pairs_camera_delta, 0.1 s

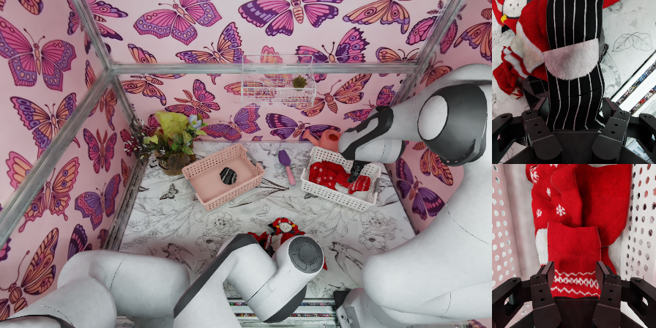R 434 44 1011, 0 64 77, 46 -69 57, 50. L 96 328 752, -5 49 87, 60 71 -36, 65. Camera 890, 0 -64 -77

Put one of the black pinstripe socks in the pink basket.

R: position x=+0 y=+0 z=+0 rotation rx=-0.1 ry=+0.0 rz=+0.0 grip=+1 | L: position x=-11 y=-29 z=-12 rotation rx=-1.4 ry=+1.4 rz=+1.5 grip=-40
